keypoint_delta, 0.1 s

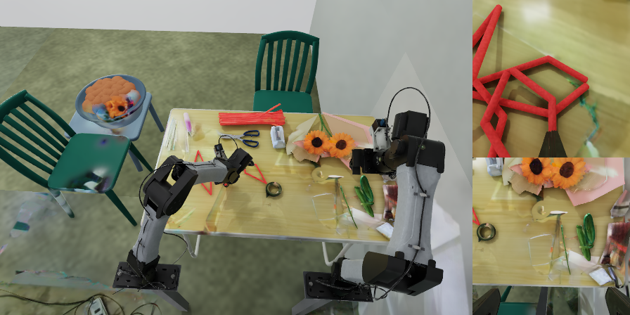R 378 668 438, 1 89 46, 100 0 -4, 92. L -65 966 604, -22 78 59, 94 2 33, 2. Camera 985, 0 82 57, 100 1 0

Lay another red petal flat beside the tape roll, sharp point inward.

R500500500 L522436508510493509519496513
